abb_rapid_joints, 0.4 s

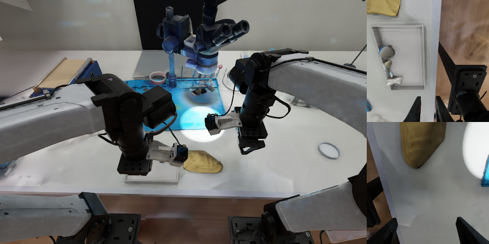R joints 16 81 65 -75 0 -74, 220 -167 123, -1 -1 -100, 100 0 -1, 79. L joints -45 68 56 -78 0 45, 123 109 123, 0 1 -100, -100 1 0, 21. Camera -83 -6 549, 66 3 -75, 3 -100 -1
T_ROB_R: MoveAbsJ [16.2,80.9,65.0,-74.8,0.4,-73.9], vmax, fine, tool0;
T_ROB_R: g_MoveTo 79.0;
T_ROB_L: MoveAbsJ [-44.9,67.9,55.6,-78.0,0.0,45.4], vmax, fine, tool0;
T_ROB_L: g_MoveTo 21.3;

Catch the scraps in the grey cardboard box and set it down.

Stop;
